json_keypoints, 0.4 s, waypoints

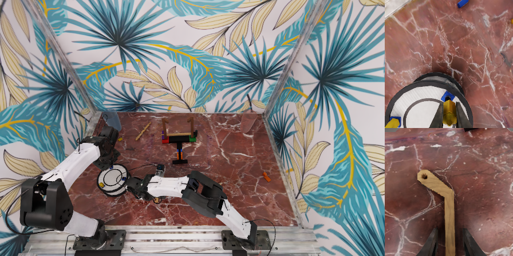R 225 80 15, 46 -10 -88, -19 -98 2, 33. L 302 323 123, 19 28 -94, 83 -56 1, 15. Camera -110 -60 911, 63 -2 -78, 0 -100 2
{"right": {"points": [170.1, 92.4, 120.3, 230.5, 106.0, 14.1, 220.3, 53.6, 15.0]}, "left": {"points": [279.2, 290.4, 235.8, 316.5, 313.9, 122.9, 287.6, 333.1, 122.7]}}

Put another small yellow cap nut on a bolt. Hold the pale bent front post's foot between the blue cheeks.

{"right": {"points": [196.6, 88.0, 153.3, 235.8, 107.9, 38.5, 225.9, 54.9, 38.5]}, "left": {"points": [278.4, 290.7, 230.9, 308.8, 317.9, 117.6, 292.2, 329.0, 117.6]}}
